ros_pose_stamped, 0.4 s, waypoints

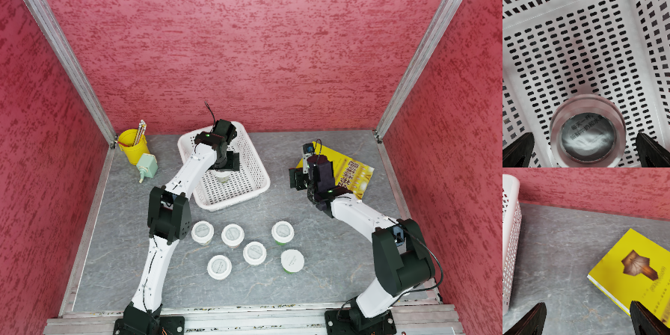R 458 -180 151, 82 10 -56, 16 -99 5, 75. L 518 105 88, 33 0 -94, -1 -100 0, 93. Camera -120 31 1001, 57 -3 -82, -4 -100 1
right_pose: {position: {x: 0.4582, y: -0.1805, z: 0.1511}, orientation: {x: -0.879, y: -0.080, z: -0.469, w: 0.015}}
right_gripper: {position: 0.0753}
left_pose: {position: {x: 0.5183, y: 0.1052, z: 0.0881}, orientation: {x: 0.986, y: -0.003, z: 0.167, w: 0.000}}
left_gripper: {position: 0.0931}

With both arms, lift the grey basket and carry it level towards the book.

right_pose: {position: {x: 0.4849, y: -0.1189, z: 0.1476}, orientation: {x: -0.913, y: -0.116, z: -0.390, w: 0.029}}
right_gripper: {position: 0.0660}
left_pose: {position: {x: 0.5042, y: 0.1354, z: 0.1436}, orientation: {x: 0.980, y: 0.054, z: 0.193, w: -0.016}}
left_gripper: {position: 0.0877}
